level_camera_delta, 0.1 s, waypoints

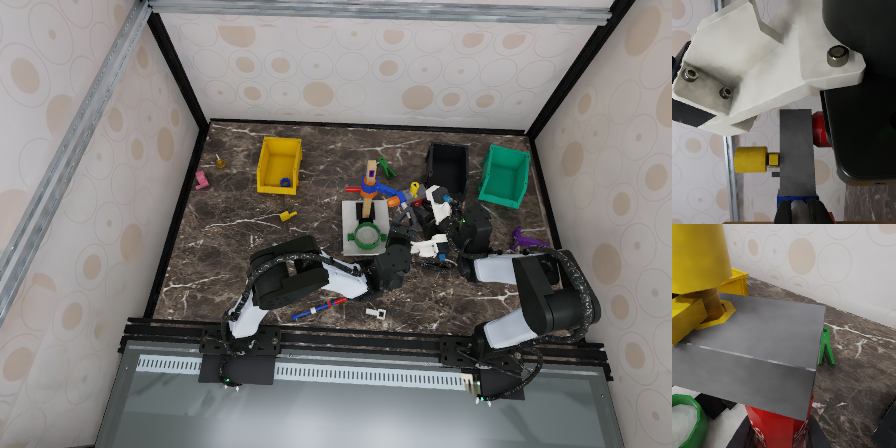R 216 843 501, -59 23 77, 79 -1 61, 27. L 177 788 446, 31 0 95, 0 100 0, 12. Camera 978, 0 89 47, 100 0 0

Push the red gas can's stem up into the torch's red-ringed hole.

R501501500500500500473 L500498498501501500488
